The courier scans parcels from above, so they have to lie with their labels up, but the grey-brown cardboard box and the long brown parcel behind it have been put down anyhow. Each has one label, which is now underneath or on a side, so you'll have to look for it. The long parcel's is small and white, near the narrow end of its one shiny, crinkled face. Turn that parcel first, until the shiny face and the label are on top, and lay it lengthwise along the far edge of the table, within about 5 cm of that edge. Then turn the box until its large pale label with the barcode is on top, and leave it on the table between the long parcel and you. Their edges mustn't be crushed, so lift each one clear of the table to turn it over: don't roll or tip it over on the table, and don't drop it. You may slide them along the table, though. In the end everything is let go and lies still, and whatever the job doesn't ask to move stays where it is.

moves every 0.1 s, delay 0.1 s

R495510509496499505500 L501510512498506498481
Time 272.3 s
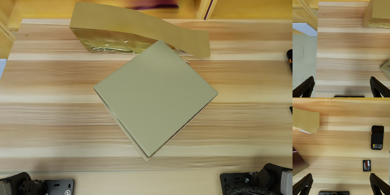C567 R591566309498588547600501502093 L414568307500589546600500501093

R491520517492497509500 L503519524495512496481
R483536531487495518492 L505535544494521491471
R476545541484494525492 L506544560496529487481
R470548546485495530492 L507545569503533482472
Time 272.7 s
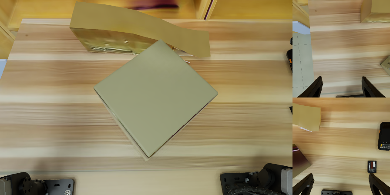C567 R588578316486593533599513505086 L414579316512593534599492487057

R468547549487496533500 L509542572510536479481
R467543549490498534494 L513539573519537476471
R467540550492500535500 L516537573525538475480
R467540550493501536494 L523536572531537474471
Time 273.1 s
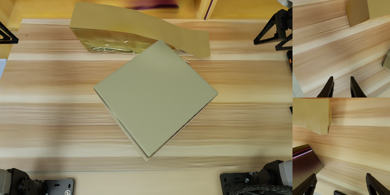C567 R580598331457589515590543502079 L415599337543586528586471458019

R467541549494502537500 L528535572536536473481
R467541549496503538500 L538532569539534472495
R467540549498504538500 L545528566541532472500
R469536546501504537500 L552521557539527473500
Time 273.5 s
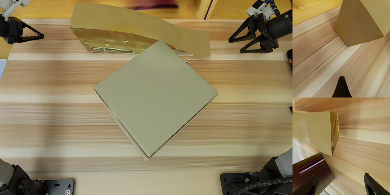C567 R572617345431572508572570495075 L422617357571563530560467427000

R471531544503504535500 L559514549535524474500
R476521536504503530500 L554504536528519477500
R480512531505503525500 L544497528523515481500
R485499520505502518500 L526490516516509486500
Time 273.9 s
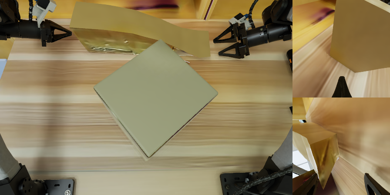C567 R566631356415551512551586493075 L438627369587540527538478410000

R489491512504501513500 L513487509511506490500
R492488506502501509500 L506488505507504492500
R494491504501500507500 L504491502504503493500
R494494502499500506500 L503495500502502494500
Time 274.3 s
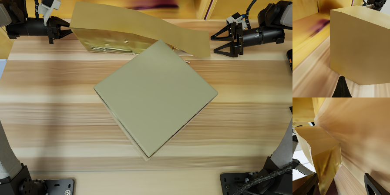C567 R565630359412545515545589496075 L441624372590534527534484407000

R495494501499500506500 L503498499501502494500
R495496499498500505500 L503499499501502495500
R496499497498500503500 L502500499500501497500
R498501498 L501498500
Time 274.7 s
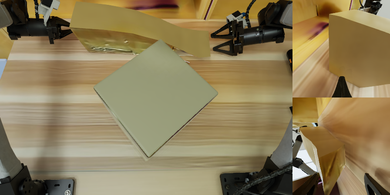C567 R564628360410541515542591497075 L442624371592530526532483407000

R499501498 L500496500
R500502498 L500497500
R500502499 L500498500
R500502499
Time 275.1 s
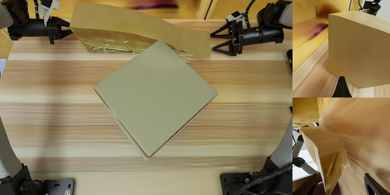C567 R563628359410541515541591496075 L442624371592529526532483407000

R500502499
R500502499
R500502499
R500502499
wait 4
R493495501 L506495499501500500500
R485491502502500499500 L512491498
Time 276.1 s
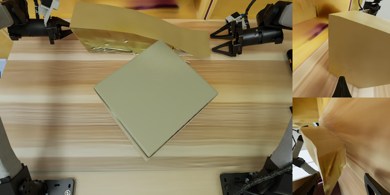C567 R563629359410541515541591495075 L442624371592529526532482407000

R478490503 L516491498
R475485505504500499500 L519489500503501501500
R476483506505500498500 L517490501504501501500
R478483506505500499500 L518492500503502500500
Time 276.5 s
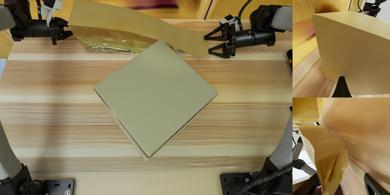C567 R556630358409540513539592493075 L444624371592529527533482407000

R483483506505499499485 L520492497502503499500
R486483505505499500485 L523492496501504498500
R484483503505498501476 L528492492500506497500
R481483500505496502484 L534492489499508496500
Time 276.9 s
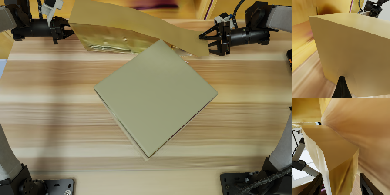C567 R552627359408537514537593494055 L445623371592529528534482408000

R476481497505495503490 L542491485498511494500
R470477495505493505494 L550489481497513492500
R465471493506492508494 L555483479498515489500
R460465492507490511494 L561476477499517487500
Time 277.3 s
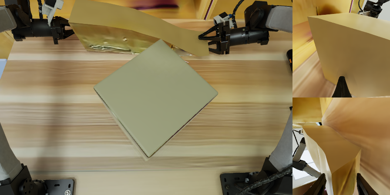C567 R552628359408537514537593493051 L445623371592529528534482408000

R460456492507490512504 L561465477500517486500
R460447492507490513500 L561454477501518485500
R461431491508492515500 L560438476502518484500
R463416491509493517500 L560422476502518484500
R464404492503495520500 L559410475504517484500
R464398493497496523500 L558405474504517484500
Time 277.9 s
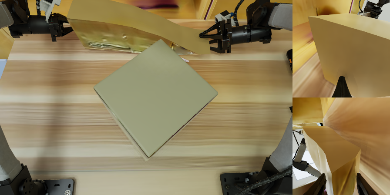C567 R552621359408536515535593492051 L445615371592529528534482408000

R464407493486497525500 L556416472503517483500
R463414494478497526500 L554430473502517483500
R462422495471497525500 L552449473500517482500
R459426495467497525500 L548459474499517482500
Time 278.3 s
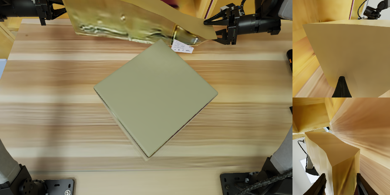C567 R552611361407533517526591469050 L445599372591526531535486407000

R453433496462497525500 L544466477500516483500
R448444496457497525500 L541472479500516484500
R441453496453497524500 L538475482501515485500
R435456495452496523500 L535478485501514486500
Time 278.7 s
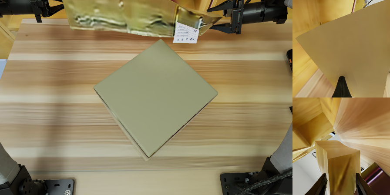C567 R551606365407533518513574434047 L443598372591525532537483409000

R430460495453497519500 L534486489501513487500
R427464497455498515500 L534496492500513488500
R425474497457499510500 L536510494499513489500
R424484499460499505500 L538524496497513490500
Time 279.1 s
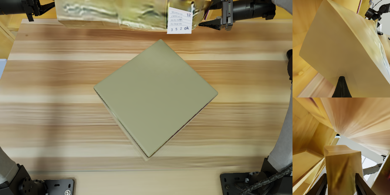C567 R544608369407535514499536407046 L435598374589524538542484411000

R422493498465499501500 L542535497495512491500
R421498496468499498500 L545539497494512492500
R422498491477498498500 L549537495494512492500
R423495488486496498500 L553533493494513492500
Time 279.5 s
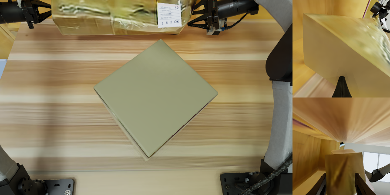C567 R538618375414549512489505401046 L427611378585528544550482415000

R436494486493496500500 L552530491495513493500
R449494490498496502500 L548527492497512493500
R464496495501497503500 L540524493498510495500
R476495501503498501500 L530523495499508496500
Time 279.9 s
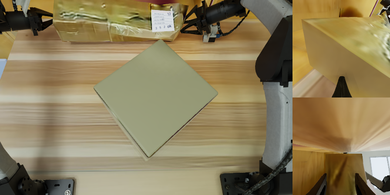C567 R536625374419557511483494402046 L424622380581534547555482419000

R486497504504500498514 L522516498500506497500
R495500506504502495514 L514510500501504499500
R497499506504502495523 L513505500502504499500
R500496507504502495516 L512501501503504499500
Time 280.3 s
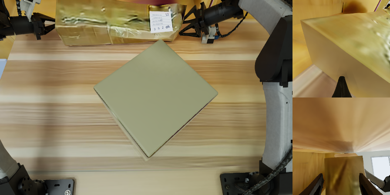C567 R535628375420559511482494402066 L424625380580536547556481419000

R508491507505501496508 L505501501503504499500
R518490507505501497500 L498502501503504499500
R532484506505501498500 L489497501503504499500
R544480506505501498500 L481495500502503498500
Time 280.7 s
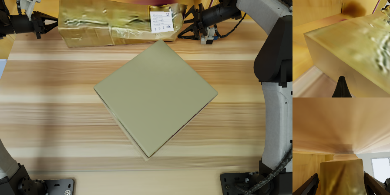C567 R536627375421560511482495402074 L424623381581536547554484418000

R539482506504501498500 L485501497500502498500
R526490503502500498500 L489509494498501498500
R509499497 L496514494497502498500
R499503495 L501514496498502498500
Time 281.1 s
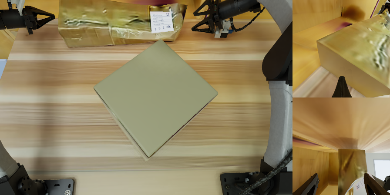C567 R547622377422560516479499402074 L420620381581535547554484417000

R498502496 L501513498
L502512498
R501498501 L501511499
R502498502 L501509499
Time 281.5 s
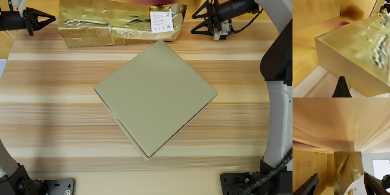C567 R546623376422561513481497402074 L420622381582534545553483417000

R502499502 L500504500
R502500502
R502502501
R501502501
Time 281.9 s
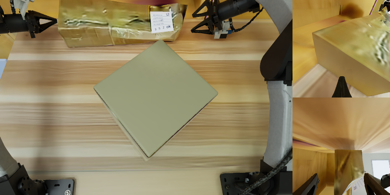C567 R546622376422561514482499402074 L421623380583534545552482417000

R501502500
hold
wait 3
R505497486501498494485 L495499489494497497500
R511493472502495488485 L491499478488495494500
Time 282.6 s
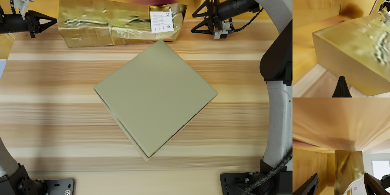C567 R546624376422562513482498402068 L421624380583534545552482417000

R512486455514485486477 L489500457476490490500
R511467449528475487485 L487492442469485488500
R504461454541468492477 L494484432466483489500
R499467464548464497484 L501483430465482491500
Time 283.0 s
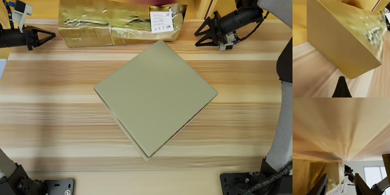C567 R549624357429570504500506400038 L418628363582537543557452433000

R494480470550464501477 L512490430466484494500
R491488472550463504484 L519499429465485495500
R488487473552464507477 L525503430467487496500
R486481476555465509484 L527503431469488497500
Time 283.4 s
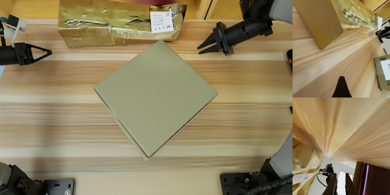C567 R548626344426567505532541415003 L424625340580544540559429461000

R485477476557466510500 L531501433473490497500
R485475477558467510500 L534501434475491496500
R485476476559468510500 L539501435478493495500
R485478473560469510500 L542501436480495495500
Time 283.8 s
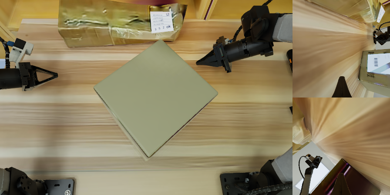C567 R545625332419559509549574453000 L435625318580549535556418486000

R485479471560470509500 L544501438482497494500
R485479470561471508500 L545501440484499493500
R484479470562472507500 L547502441486502492500
R484480470562472506500 L549501442489504490500
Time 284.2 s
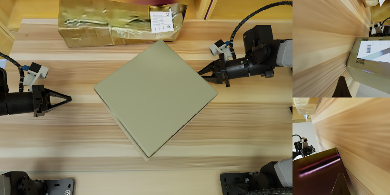C567 R542626320414550511551586505000 L449625297584548526550413500000

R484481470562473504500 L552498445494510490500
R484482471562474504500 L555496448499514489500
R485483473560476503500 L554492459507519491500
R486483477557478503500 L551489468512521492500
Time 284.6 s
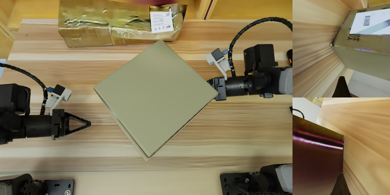C567 R538626307411544512543570557000 L467625278591541509542409495000

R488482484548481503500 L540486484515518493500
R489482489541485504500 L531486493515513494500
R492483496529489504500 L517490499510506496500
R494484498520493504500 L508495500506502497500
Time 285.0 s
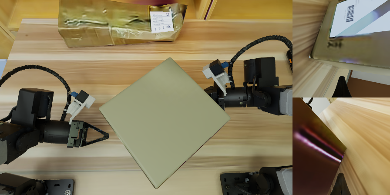C567 R535625302410540514533545583000 L478621272594535496533409476000

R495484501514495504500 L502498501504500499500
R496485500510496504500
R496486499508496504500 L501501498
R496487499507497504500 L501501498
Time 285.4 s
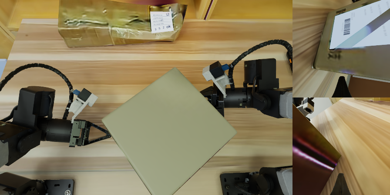C567 R535624302409539514531540587000 L478620273594534496532409474000

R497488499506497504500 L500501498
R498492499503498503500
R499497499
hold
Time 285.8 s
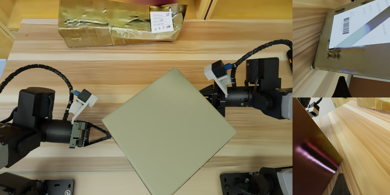C567 R534621302407535514527536589000 L478620273594534497532409473000

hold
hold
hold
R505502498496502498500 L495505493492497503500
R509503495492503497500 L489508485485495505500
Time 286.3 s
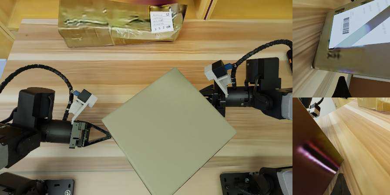C567 R534621302407535514527536589000 L478620273594534497532409474000

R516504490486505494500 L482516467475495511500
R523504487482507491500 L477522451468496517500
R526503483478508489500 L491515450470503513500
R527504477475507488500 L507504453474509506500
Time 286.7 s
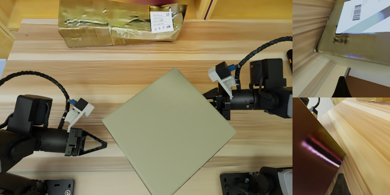C567 R539621299410540514533546582000 L474623263590542492542409493000

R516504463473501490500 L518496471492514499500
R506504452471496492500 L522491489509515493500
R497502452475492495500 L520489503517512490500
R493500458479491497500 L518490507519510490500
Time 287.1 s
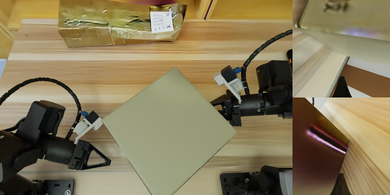C567 R542622289412547503536562570000 L480622256588541477539409486000

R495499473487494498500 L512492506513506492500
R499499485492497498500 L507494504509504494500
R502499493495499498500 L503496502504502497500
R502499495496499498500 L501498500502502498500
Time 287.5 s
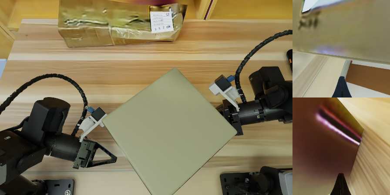C567 R540621283412547494532568566000 L482621257589539478533409474000

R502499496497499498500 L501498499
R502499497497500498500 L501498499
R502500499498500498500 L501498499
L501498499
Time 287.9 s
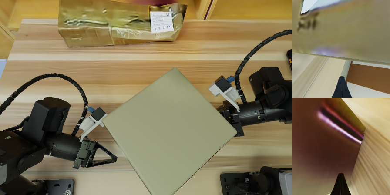C567 R540621282412547493532569565000 L482621257589539477532409474000

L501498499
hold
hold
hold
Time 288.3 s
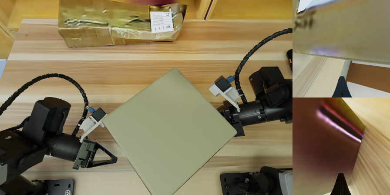C567 R540621282413549492533569564000 L483621257589538476531409473000

hold
R494500497 L505499504
R488500494499500500500 L509499507500499500500
R485500493 L513500509
R485502493 L514499511
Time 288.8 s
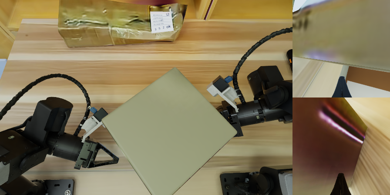C567 R538621281413549491532568566000 L484621257589537474530409473000

R487500494496502502500 L514496515503496500500
R488498493496501504500 L513493520506495499500
R490495492495501506500 L512490523509494498500
R490493488494499508500 L511488524511494497500
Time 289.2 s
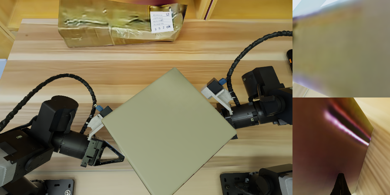C567 R535620280413549491533569565000 L488620259590536476528409471000

R491492494496500509500 L506491528510492498500
R491491501499500509500 L504492534510490499500
R491491505499501509500 L501492540509487499500
R491491508500502510500 L499492546509485500500
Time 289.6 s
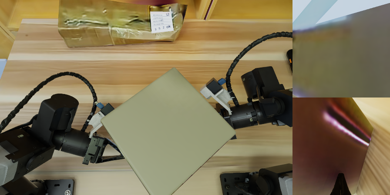C567 R534620280413549493533569564000 L488619260591535477528408471000

R490491512500502510500 L496491553508483500500
R489491514500502510500 L495491556508483500500
R488491516500502509500 L494492559508482501500
R488490518501502509500 L493491559508483501500
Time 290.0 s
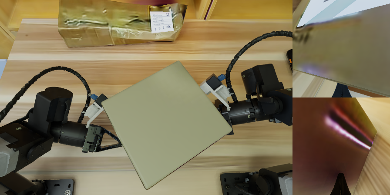C567 R534621285412547496534570563000 L486620270593536488532408477000

R486489520502502508500 L493491559507483501500
R484488522503501508500 L492491559506483501500
R481488523504501507500 L491492558505483501500
R480488524505500506500 L491492558504484501500
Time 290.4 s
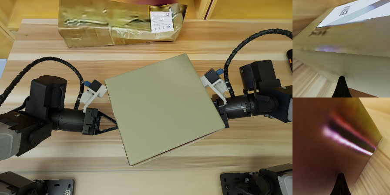C567 R532621290411546500536570561000 L484620283593537500537408483000

R478487524506500506500 L492492557504485502500
R477486524507500505500 L493491555504486502500
R476486524508500505500 L493491551504487502500
R476485523508500505500 L494491547503488501500
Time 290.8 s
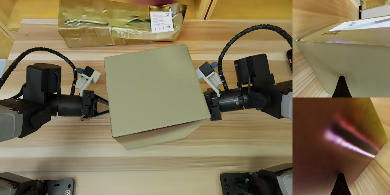C567 R528621295412547502539569561000 L481620296591540511541409490000

R475485523508499505500 L496492542503490500500
R475484522509499505500 L498492537503492500500
R477485519508499505500 L497492534503492500500
R479487516508499505500 L497493531503493501500
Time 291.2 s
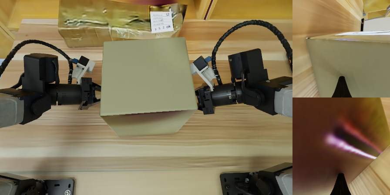C567 R525621300413549505542568560000 L478621306588542520544410496000

R484492509505499504500 L496495526504493502500
R489496504501499503500 L494498523504492503500
R492499499499499502500 L494499518503493503500
R494502496497499501500 L492501517502493503500
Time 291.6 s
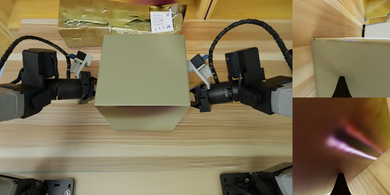C567 R524621301413549506543569559000 L477621310587544524546411497000

R500502494498498501500 L487500517502494503500
R506502492498498501500 L483500518502494503500
R514497490498498502500 L476495519502495503500
R520490489499498502500 L471493515501496502500
